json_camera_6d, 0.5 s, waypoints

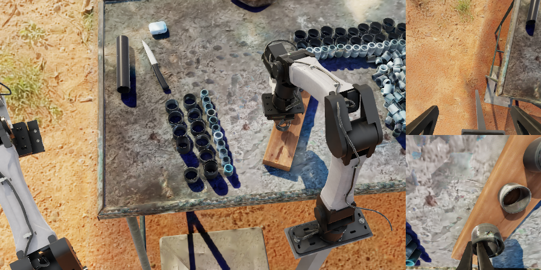R 205 -38 1405, -2 51 86, 100 -7 6, 7. L -405 25 1105, -14 9 99, 95 -26 16, 92. Camera 1255, 0 -52 -86
{"right": {"position": [0.205, -0.038, 1.405], "rotation": [-0.094, -0.859, 0.504, 0.995, -0.073, 0.061], "gripper": 0.007}, "left": {"position": [-0.405, 0.025, 1.105], "rotation": [-0.274, -0.961, 0.046, 0.951, -0.263, 0.160], "gripper": 0.092}}

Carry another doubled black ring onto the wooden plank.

{"right": {"position": [0.215, -0.036, 1.418], "rotation": [-0.129, -0.847, 0.516, 0.992, -0.106, 0.073], "gripper": 0.001}, "left": {"position": [-0.404, 0.025, 1.105], "rotation": [-0.273, -0.961, 0.046, 0.952, -0.263, 0.159], "gripper": 0.092}}
